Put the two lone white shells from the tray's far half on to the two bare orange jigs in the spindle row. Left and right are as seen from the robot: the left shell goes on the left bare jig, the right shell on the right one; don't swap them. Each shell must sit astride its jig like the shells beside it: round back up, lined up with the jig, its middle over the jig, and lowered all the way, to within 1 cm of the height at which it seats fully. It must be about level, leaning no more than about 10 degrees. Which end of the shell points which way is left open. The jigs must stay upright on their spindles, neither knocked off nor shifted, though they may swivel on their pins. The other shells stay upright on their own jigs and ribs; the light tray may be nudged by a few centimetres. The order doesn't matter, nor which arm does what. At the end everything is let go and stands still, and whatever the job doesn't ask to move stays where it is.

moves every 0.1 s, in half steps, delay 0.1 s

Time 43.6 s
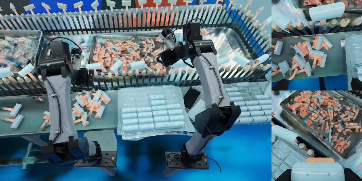C559 R535648389454570554577501564077 L442652355503588547600498498092

R495550519495506497500
R498546516497506497500
R496546516497506497490
R498542514499506498490
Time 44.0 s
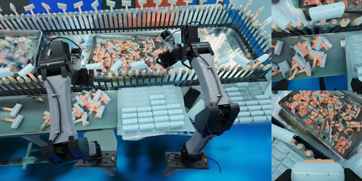C559 R534654390454572553577502564077 L442652355503588547600498498092

R498534514500506498504
R497526512502506499500
R498520510502506499500
R498516510503506497500
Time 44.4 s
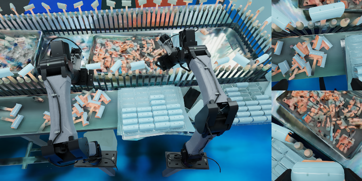C559 R534659391454572552577503564077 L442652355503588547600498498092

R498514508503504497500
R498518508503504497500
R498520508
R499518506
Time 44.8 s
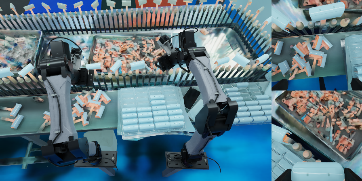C559 R534661392454572553577502564077 L442652355503588547600498498092

R499514504
R499510504
R499508504
R500508502
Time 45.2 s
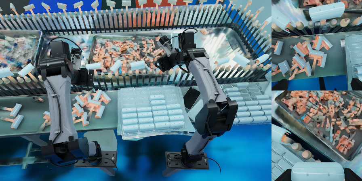C559 R534662392454571553577502564077 L442652355503588547600498498092

R500508502
R500508502
R501504502
hold
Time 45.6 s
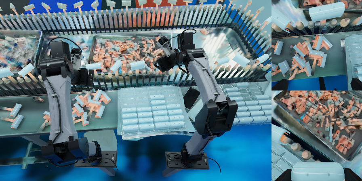C559 R534662392455572553577501563077 L442652355503588547600498498092

R502502500498502500490
R502502500498502500504
hold
hold
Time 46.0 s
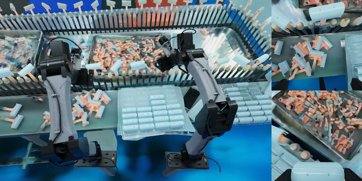C559 R534662393456572554578501562077 L442652355503588547600498498092

R500502498498500500515
R500502498498500500515
R500502498498500500511
hold
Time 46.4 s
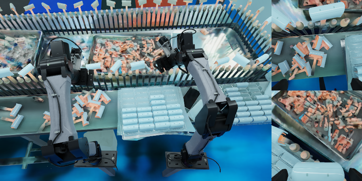C559 R534662393457572554578501562091 L442652355503588547600498498092

hold
hold
R507486489
R513472481
R527448466
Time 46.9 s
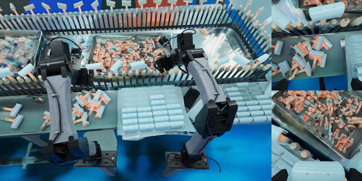C559 R534663392457573553578501562091 L442652355503588547600498498092

R537426454
R538408454506498501500
R532406456506496501500
R512436468503492503500
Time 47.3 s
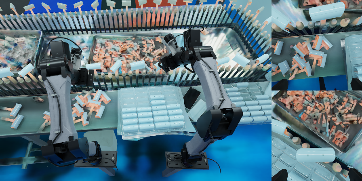C559 R539653387459573555580500559091 L442652355503588547600498498092

R502472476499492504500
R499496481497492503500
R499496489499492504500
R498492493501492502500
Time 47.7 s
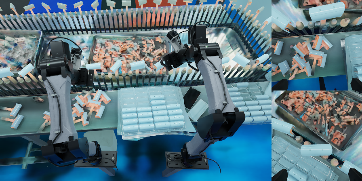C559 R541648385459573555580501560091 L442652355503588547600498498092

R498492493501492502500
R497490495501494502500
R498490500503494503500
R498490501
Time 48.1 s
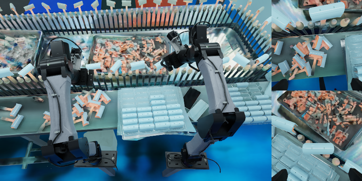C559 R540648384457573553579502562091 L442652355503588547600498498092

R500494502
R500496502
R500496502
hold
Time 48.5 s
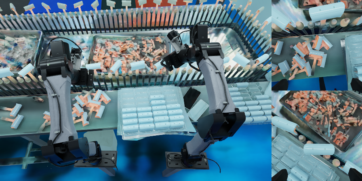C559 R540648383455572553578502563091 L442652355503588547600498498092

hold
hold
hold
hold
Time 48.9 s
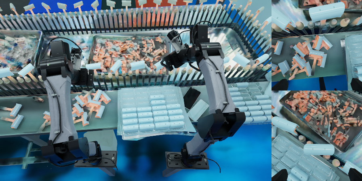C559 R540647383455572553578502563091 L442652355503588547600498498092

hold
hold
hold
hold
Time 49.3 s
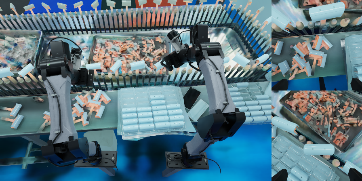C559 R540647383455572553578502563091 L442652355503588547600498498092

hold
hold
hold
hold
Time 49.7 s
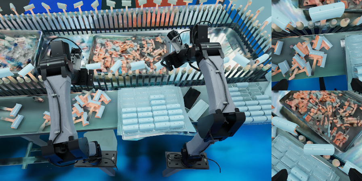C559 R540647383455572553578502563091 L442652355503588547600498498092

done
